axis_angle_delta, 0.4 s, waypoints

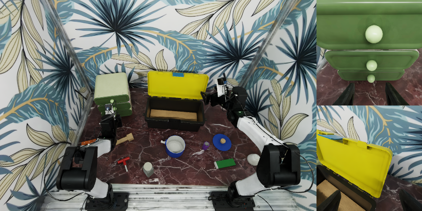R 486 -229 277, 88 41 -25, 43 -91 0, 89. L 427 321 135, 92 15 -37, 16 -99 1, 45. Camera -102 68 904, 61 -2 -79, -1 -100 1

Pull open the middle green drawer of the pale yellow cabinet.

right position: 0.0 0.0 0.0; rotation: -0.63 0.65 0.44 0.1
left position: -0.6 -0.4 -0.7; rotation: 0.17 -0.99 0.00 7.1; gripper: 4.6
